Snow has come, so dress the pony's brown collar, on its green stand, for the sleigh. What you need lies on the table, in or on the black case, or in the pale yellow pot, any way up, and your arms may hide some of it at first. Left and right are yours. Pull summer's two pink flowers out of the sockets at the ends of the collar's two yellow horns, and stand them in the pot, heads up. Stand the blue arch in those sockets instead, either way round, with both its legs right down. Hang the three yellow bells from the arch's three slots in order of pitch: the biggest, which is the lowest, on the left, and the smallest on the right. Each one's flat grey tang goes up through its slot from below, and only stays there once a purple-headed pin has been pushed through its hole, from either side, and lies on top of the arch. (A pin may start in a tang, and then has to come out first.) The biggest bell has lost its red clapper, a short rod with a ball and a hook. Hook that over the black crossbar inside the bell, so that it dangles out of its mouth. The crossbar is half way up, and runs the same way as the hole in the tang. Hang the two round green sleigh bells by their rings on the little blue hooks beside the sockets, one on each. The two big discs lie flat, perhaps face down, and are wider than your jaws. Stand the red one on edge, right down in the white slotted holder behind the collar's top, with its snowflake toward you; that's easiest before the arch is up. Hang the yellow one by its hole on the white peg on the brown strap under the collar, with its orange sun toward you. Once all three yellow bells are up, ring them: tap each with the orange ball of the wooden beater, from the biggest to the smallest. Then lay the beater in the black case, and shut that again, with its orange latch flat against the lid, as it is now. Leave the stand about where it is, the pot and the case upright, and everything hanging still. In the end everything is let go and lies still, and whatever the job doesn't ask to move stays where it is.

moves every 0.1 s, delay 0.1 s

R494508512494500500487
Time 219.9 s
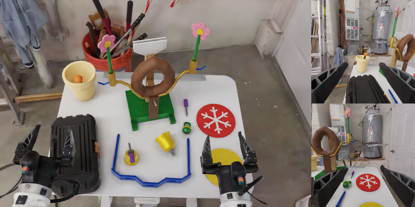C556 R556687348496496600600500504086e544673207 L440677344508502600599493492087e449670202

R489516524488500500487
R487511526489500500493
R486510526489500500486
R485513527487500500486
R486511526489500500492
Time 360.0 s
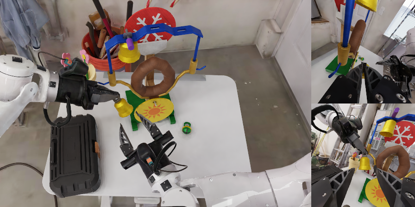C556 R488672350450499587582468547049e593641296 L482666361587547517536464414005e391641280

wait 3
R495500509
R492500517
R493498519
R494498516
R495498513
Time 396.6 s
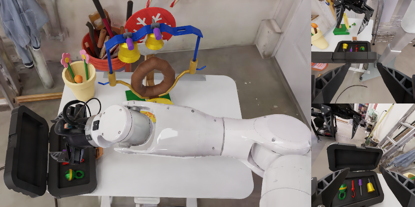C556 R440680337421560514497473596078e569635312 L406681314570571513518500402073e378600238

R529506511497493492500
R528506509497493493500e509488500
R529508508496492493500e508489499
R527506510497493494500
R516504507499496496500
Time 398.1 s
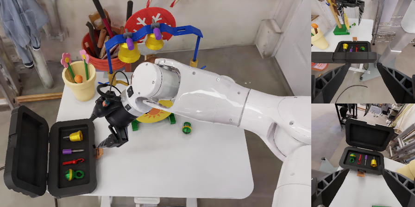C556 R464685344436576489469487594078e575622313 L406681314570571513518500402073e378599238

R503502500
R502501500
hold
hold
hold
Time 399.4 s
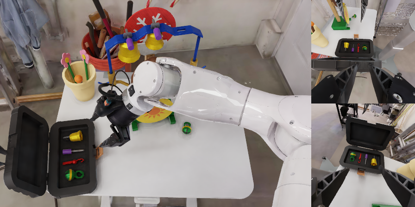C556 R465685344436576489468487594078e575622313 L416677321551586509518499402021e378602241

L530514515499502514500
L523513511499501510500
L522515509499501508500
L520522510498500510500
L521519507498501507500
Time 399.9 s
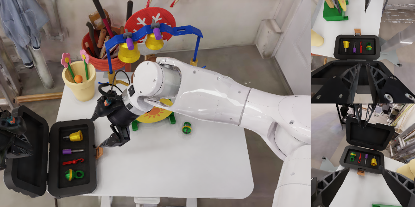C556 R465685344436576489468487594078e575622313 L427687328530595505518500402018e377619252

L518520508499501507500
L516527508499501508500
L517527506498501506500
L510516503499500504500
L508513503499500503500
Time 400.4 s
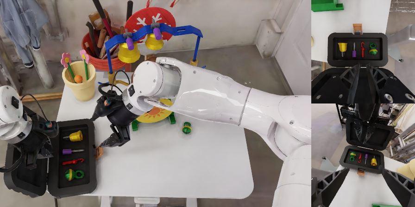C556 R465685344436576489468487594078e575622313 L434698332519598503517500401018e381634263

L507515504499500504500
L507515502499500503500e504500512
L505511501499500503500e502496510
L502509502499500503500
L504507502
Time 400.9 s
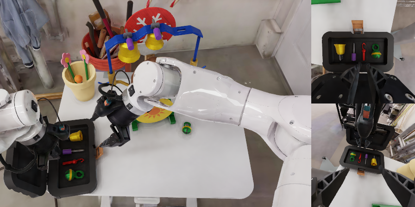C556 R465685344436576489468487594078e575622313 L437704334513599502517500401018e383636268

L503507501499500502500
L503507501
L504507500500500501500e501496507
L503506501500500502500e501494507
L500503500
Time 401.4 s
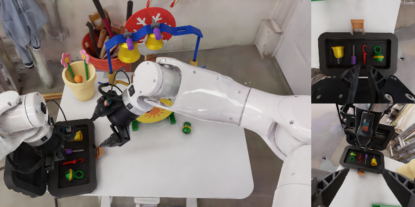C556 R465685344436576489468487594078e575622313 L438708334511599502517500401018e384637270

hold
hold
hold
L501510500
L501520500
L502526497
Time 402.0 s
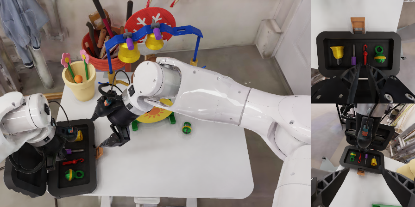C556 R465685344436576489468487594078e575622313 L439711335510599502517500401018e385637271

L502526497
L502515498
L500505499
L500500500500500500481
L501500500500500500481
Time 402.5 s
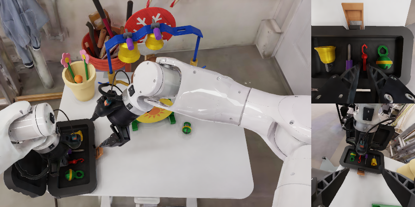C556 R465685344436576489468487594078e575622313 L439718334510599502517500401007e386640271

L501500500500500500494
L501500500500500500494
L500500500500500500494
L500488500
L500475500
L500469502
L500469502
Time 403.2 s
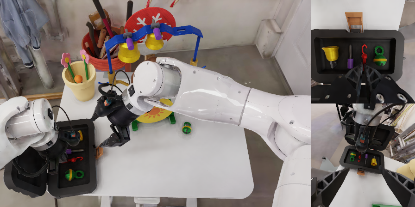C556 R465685344436576489468487594078e575622313 L439710334510599501517499401007e385638271

L500481502
L499494502e498493501
Le498495500
hold
hold
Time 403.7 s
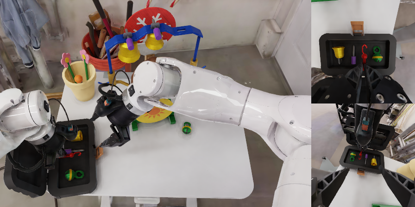C556 R465685344436576489468487594078e577621312 L439706334510599501517500401006e384634271

hold
R515501500504501498493 L506494504503498495494
R530502501507502496493 L512489507506495491494
R534502500508502495500 L512489508506495491494
R533501499508501495491 L512490507506495490494
R534501499508501496492 L513488508507494490494
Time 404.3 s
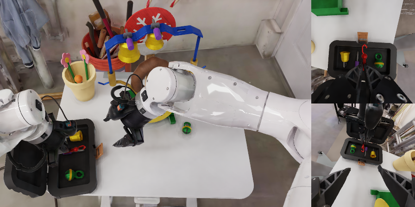C556 R478686345441581499469478593068e585619308 L444701338524596512525506403006e383634267

R533501500508502496500 L512489507506495491494
R531502499507502496495 L515487508507494488494
R529501499507502496495e521502481 L517484510509493486494
R528501500507502496493e519503481 L518483510509493486494
R524500498506501498495 L518484510509492486494
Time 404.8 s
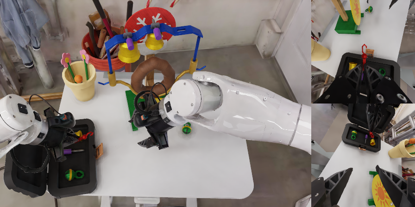C556 R495687346447584513470468590059e597617299 L453693343542586530539514409006e381634260

R523501499505501498494 L517485510509491487494
R523501499505501497500 L517485509509492488494
R521500500505502497495 L518484510509492488494
R520500500505502498500 L517484510509491488494
R518501500505501498495 L518484509510490488494e499500494
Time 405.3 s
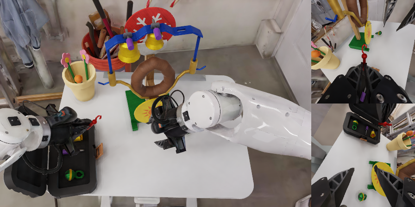C556 R506687347452585523471460587051e604616291 L462684350552567553557519420006e380636254

R517501499504501498500 L518484509509489488494e501504496
R515500499504501498500 L517486507508489489494
R514500500504501498500 L518485508509489489494
R512500500503500499500 L518485509509488489494
R511501500502500499500 L517485509509488490494
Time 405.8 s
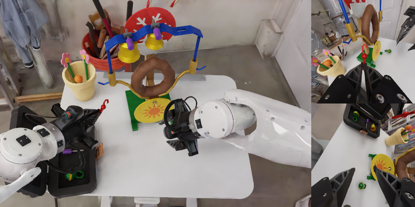C556 R514688347455584529471455584048e609616285 L470675357549544576577519439006e383643252

R509501500502501499495 L517485508509487490494
R507500499502501499495 L517485509509486490494
R506500500 L518486508508487491494
R505500500501500499500 L517486508508486491494
R504500500 L516485509508486491494e540540503
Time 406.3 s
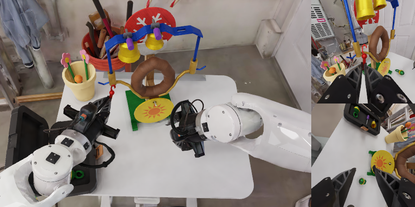C556 R518688347457584532471453583044e611616282 L477666362531522593593514465006e397662254

R502500500e502504496 L516486509508486491494
L515488509508485491494
L517487509508486491494
L515489511507488493494
L512492513506491495494
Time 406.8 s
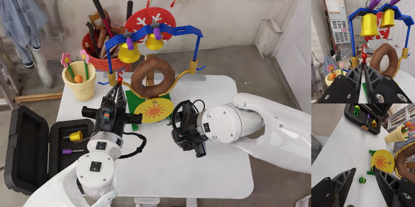C556 R519688347457584532470453583044e611616281 L484658368507503600600503493007e417677258

L509494511504493496494
L505498510501496498494
L503500509
L501500509
L501499508
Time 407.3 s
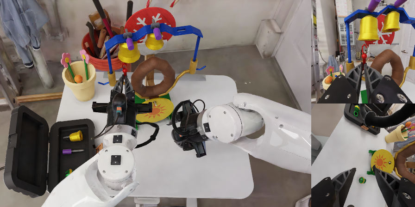C556 R519688347457584532470453583044e611616281 L486656373501499600600500499007e426680263

L501499508
L501499508501500500494
L501499508
L501500505
L501499502e505502499
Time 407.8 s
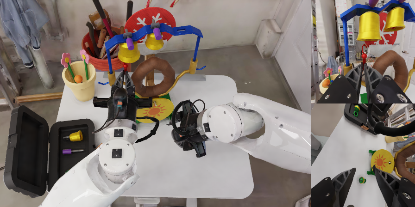C556 R519688347457584532470453583044e611616281 L486656376500499600600500500007e427680265

hold
hold
hold
hold
L501496499499502499494
L502492497498503499494
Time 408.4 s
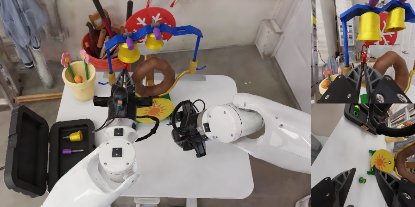C556 R519688347457584532470453583044e611616281 L487656376502499600600499498006e428680265

L500485498
L500482500
L499480501
L499481500
L499482500
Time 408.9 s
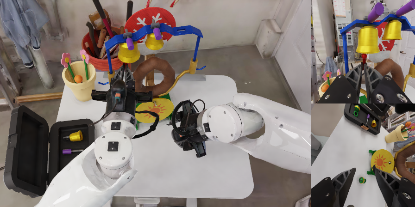C556 R519688347457584532470453583044e611616281 L487648376503501600600499497006e429680267

L500482500
L503488501
L505494501
L504499501
L503501501
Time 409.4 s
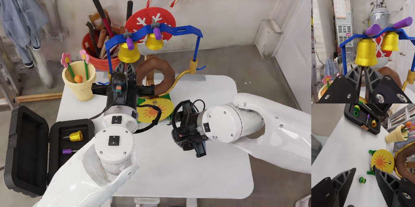C556 R519688347457584532470453583044e611616281 L488644376503500600600499497007e431680269

L504502501
L503504500
L501505500
L500504500
L500502499
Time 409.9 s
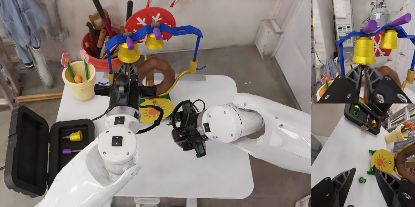C556 R519688347457584532470453583044e611616281 L489645377503500600600499497007e431680269

hold
hold
L500500499500500500514
L500500499500500500513
L500501499500500500509
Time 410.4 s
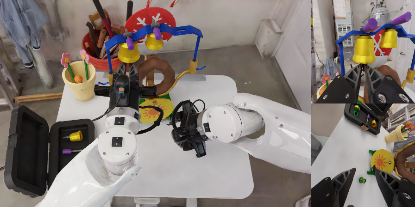C556 R519688347457584532470453583044e611616281 L489645376503500600600499497017e431680268

hold
L499500488
L498500476
L500501470
L500500470
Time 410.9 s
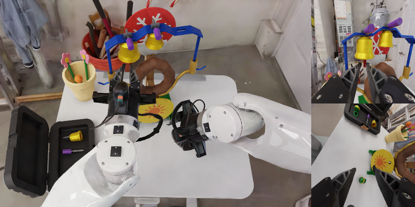C556 R519688347457584532470453583044e611616281 L488646368503500600600499497018e427680264

L494508482496507503500
L489516494492513507500
L482515499492513508500
L484514499492513508500
L483515499492513508500e465481491
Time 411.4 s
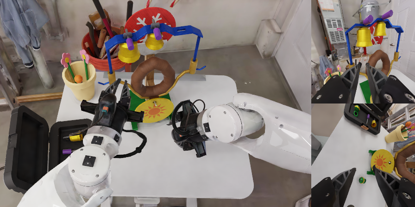C556 R519688347457584532470453583044e611616281 L484653363523515596597508476018e412675258

L483515499492513508500e467479492
L483516499492512508500
L483516500492513509500
L483518500491513509505
L481516502491512509505
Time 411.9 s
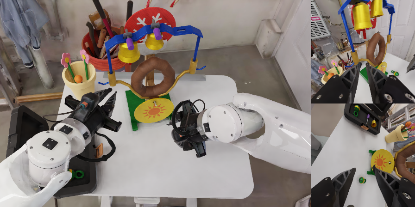C556 R519688347457584532470453583044e611616281 L477663361543535583585515450020e395661255

L482517501491512509500
L481517501491512509500
L481517501491511510500
L481518501491511510500
L482518500491511510500
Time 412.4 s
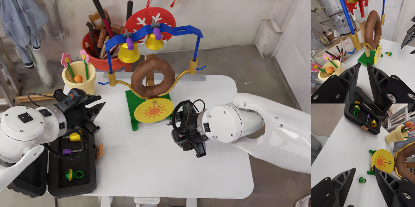C556 R519688347457584532470453583044e611616281 L469673360553557563568517428022e386647259

L481518501490510511500
L482518501490509511500
L481517501491509511500
L481518500491509512500e500484519
L481518501490508512500
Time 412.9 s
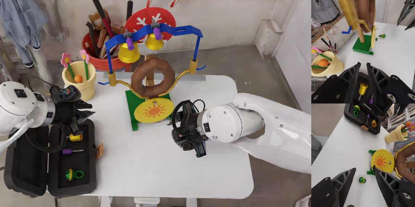C556 R519688347457584532470453583044e611616281 L460683359549577541549515414022e385640267

L481518500490508512500
L482517500491508512500
L481518500491507513500
L482518500490507513500
L482518500490507513500
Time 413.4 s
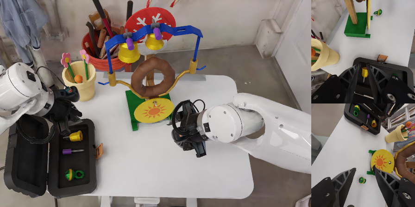C556 R519688347457584532470453583044e611616281 L450693357533593518533507406022e387634278

L481518500491507513500
L482517499491507512500
L485513499492505510500
L488510500494504509500
L494506501497503505500
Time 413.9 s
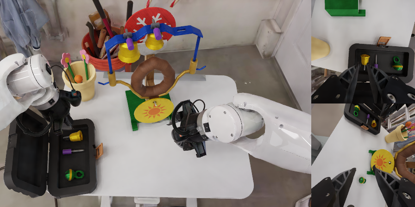C556 R519688347457584532470453583044e611616281 L441701356514599501522498402022e392631288

L496505500497502503500e504488508
L494505500497502504500e504486509
L493504501498502505500
L495505500497502504500
L495505500497502504500
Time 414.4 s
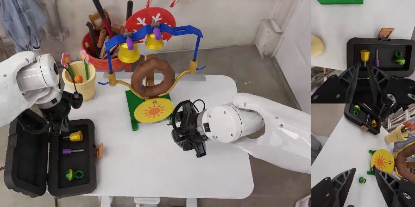C556 R519688347457584532470453583044e611616281 L438704356507600495518494402022e395627292

L495504500497502504500
L496503500498502503500e505489507
L498502500e502490505
L498500501
hold
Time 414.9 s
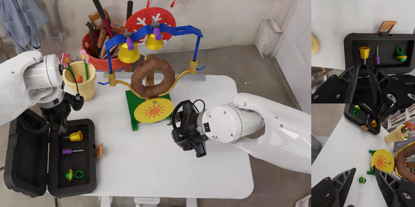C556 R519688347457584532470453583044e611616281 L437706356503600492516492402022e396625295

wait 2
L500510499
L500520498
L500526494
L501526495499499500500
L501515497
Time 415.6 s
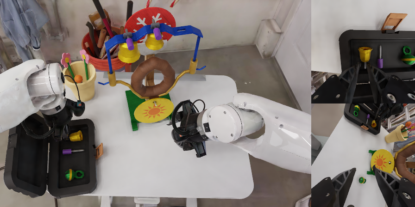C556 R519688347457584532470453583044e611616281 L437715355503600492516492402022e397628294

L501504499
L500500500500500499477
L500500500500500499477
L500500500500500500490
L500500500500500500495
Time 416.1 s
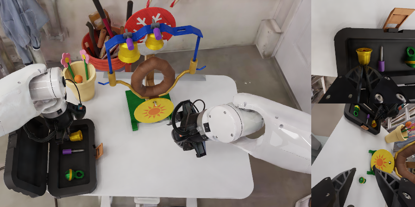C556 R519688347457584532470453583044e611616281 L437716354503600492517491402005e397629294

L500500500500500500495
L500500500500500500495
L500488500
L500475500
L500468502
L500469501e495478500
L500481500e497483501
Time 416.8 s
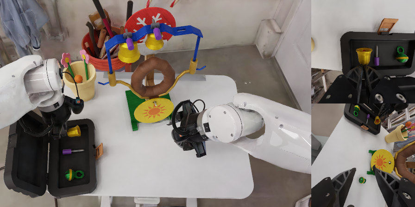C556 R519688347457584532470453583044e611616281 L437705354504600491517491402005e396625294

L499494501
hold
hold
hold
R488497502506495497500 L510497500498497494495
R477495504510489494500 L520493500495494488495
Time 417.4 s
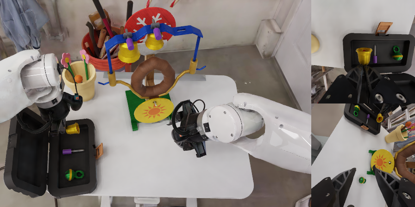C556 R518688348458584534468451581044e610616283 L438704354507599490518489402005e396622294

R469494503511486494500 L522492501494492486495
R471494504511486493500 L522492501494492485495
R470494504510486493500 L522493501494493485495
R470494504510487493500 L522492500494493486495e502501502
R471495505511487493500 L522492500494492486495e502500502
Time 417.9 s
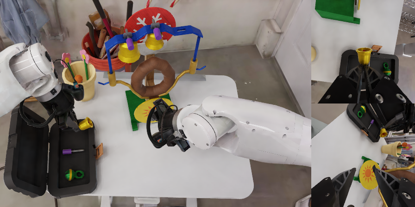C556 R502684351458581541443442558044e602615294 L451699354536592483526472407005e397626295

R472495505511487493500e482501520 L520493502495492486495
R472495504511487493500e481501519 L521494501494493486495
R470494504511486493500 L522493500494493486495
R473495504510487493500 L521492500495493487495
R479496504508490495500 L516494501496494489495
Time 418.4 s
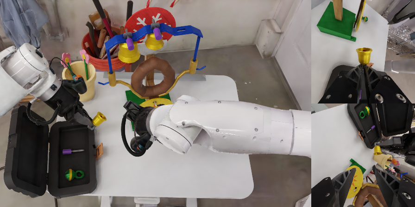C556 R488681353457577548425440530044e592613303 L462695355560578481529457415005e397629295

R483497503506492496500 L513495501496496491495
R491498502503496497500 L507498501498498495495
R492499501503496497500 L507497500499498496495
R491499501504495498500 L508496500498497495495e499498500
R491499501503496498500 L507497500498498495495e500497501
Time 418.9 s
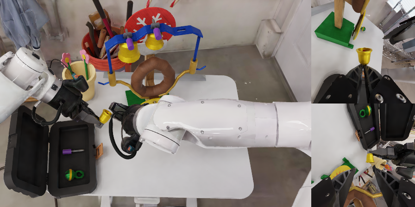C556 R481680354456575550420442517044e587611308 L468693355570569482529449419005e398631294

R493499501503497498500 L504499501499498497495
R493498501503496498500 L505498501499498497495
R493499501502496498500 L506498499498499496495
R492498502503497498500 L506497500499498496495
R495499501502498498500 L504498500
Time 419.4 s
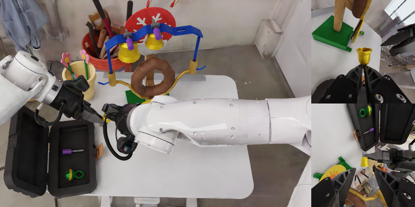C556 R478679355456574551418444510044e584611309 L470693355575564483528446421005e398632294

hold
Re501504499
Re501505499
hold
hold
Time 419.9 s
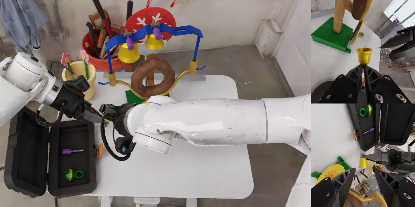C556 R477679355456574551417445509044e582611310 L470693355575564483528446421005e398632294

hold
R496508506
R494514510
R494516509
R495513507
R496510506
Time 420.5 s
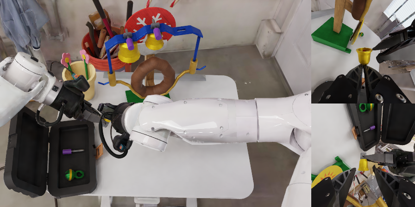C556 R475684359456574551417445509044e580613311 L470692355575563483528446421005e398632294

R496509505
R497508504499501500500
R497507503
R497506503
R497507503
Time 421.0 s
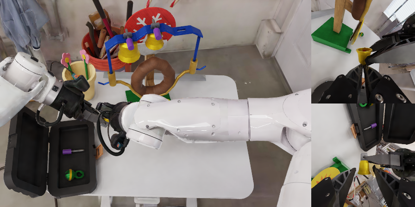C556 R473687361457574551417445510044e577615313 L470692355575563483528446421005e398632294

R498506502
R499504500
R499502499
R499502499500500500460
R499501499500500500460
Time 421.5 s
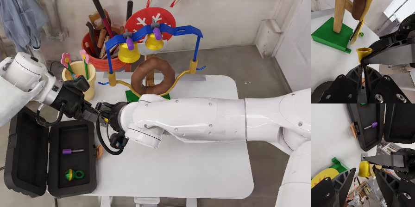C556 R473688362457574551417445510029e576616313 L470692355575564483528446421005e398632294

R499501499500500500472
R499501499500500500473
R500501499500500500473
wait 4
L500500500499500500517
L500500500499500500517
L500500500500500500512
hold
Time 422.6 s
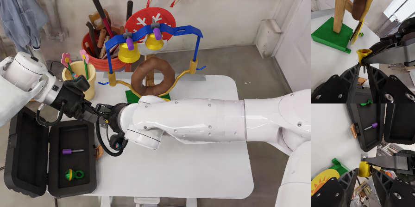C556 R473689361457574551417445510029e576616313 L471692355576563483528445421020e398632294

hold
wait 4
L488491503
L477481506
L480482508
R504493501498502507490 L484500499505503505500
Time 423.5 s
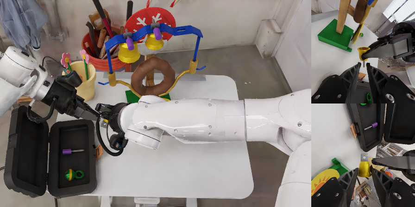C556 R473689362457574551417445510029e579617312 L464687357576563483528445421020e396629292

R509488501497504515490 L481513491509506510500
R513487501497506517490 L480515489510507512500
R512488499497506517490 L481514489510508512500
R511486500497505517490 L481514489510508512500
R512487499496505516490 L481514490510507511500
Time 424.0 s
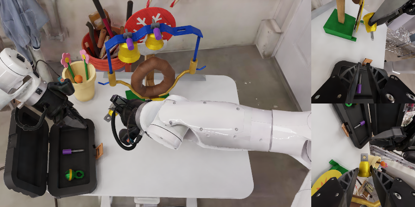C556 R478681363441562552438424521029e590621304 L453695352557581488528466410020e391626288

R512487500497506517490 L486511491508506509500
R511487500497506517490 L489509492506505507500
R512488499497505517490 L490508494506504506500
R512486500497505517490e517513477 L490508494505504506500
R513488500496506517490 L492507494505504506500
